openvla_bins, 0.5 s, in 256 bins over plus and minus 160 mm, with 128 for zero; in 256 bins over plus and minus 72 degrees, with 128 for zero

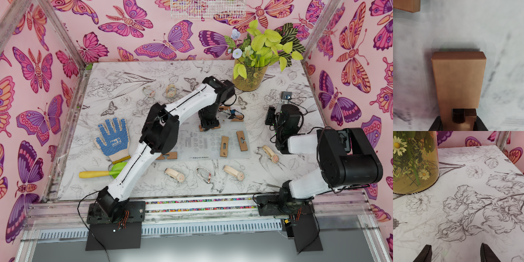R 337 -95 904, 15 -59 79, 99 12 -10, 46. L 39 -19 933, -12 50 85, 21 85 -47, 27. Camera 825, 1 -48 -88

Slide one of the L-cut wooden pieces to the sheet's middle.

128 128 128 128 128 128 124 128 127 128 128 128 128 124
